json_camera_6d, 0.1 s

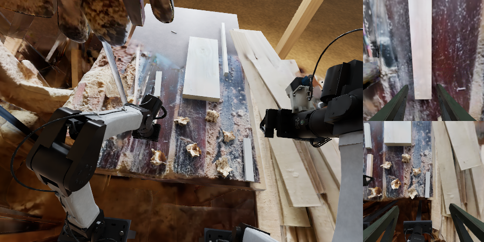R 268 18 482, -3 10 99, 99 11 2, 92. L -141 63 769, -5 32 95, 99 17 -1, 54. Camera 700, 7 -55 -83
{"right": {"position": [0.268, 0.018, 0.482], "rotation": [0.106, -0.989, 0.104, 0.994, 0.108, 0.020], "gripper": 0.092}, "left": {"position": [-0.141, 0.063, 0.769], "rotation": [0.161, -0.932, 0.324, 0.986, 0.167, -0.009], "gripper": 0.054}}

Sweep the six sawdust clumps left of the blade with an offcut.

{"right": {"position": [0.268, 0.018, 0.482], "rotation": [0.106, -0.989, 0.103, 0.994, 0.108, 0.020], "gripper": 0.092}, "left": {"position": [-0.140, 0.065, 0.769], "rotation": [0.147, -0.932, 0.331, 0.989, 0.149, -0.017], "gripper": 0.039}}
